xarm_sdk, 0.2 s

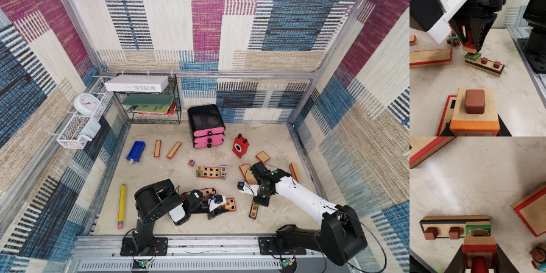R 186 -222 56, 2 1 -100, 92 -39 1, 31. L 157 -63 46, 10 -96 -27, -99 -10 0, 31. Camera -105 47 911, 63 -1 -78, -1 -100 1
right.set_servo_cartesian([185.6, -221.9, 56.2, 179.1, -1.0, 67.2])
right.set_gripper_position(293)
left.set_servo_cartesian([156.8, -63.0, 45.5, 179.0, -74.3, -83.2])
left.set_gripper_position(298)

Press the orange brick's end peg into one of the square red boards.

right.set_servo_cartesian([177.2, -226.3, 52.6, 180.3, -0.4, 67.2])
right.set_gripper_position(0)
left.set_servo_cartesian([156.7, -63.1, 45.8, 179.1, -74.3, -83.3])
left.set_gripper_position(0)
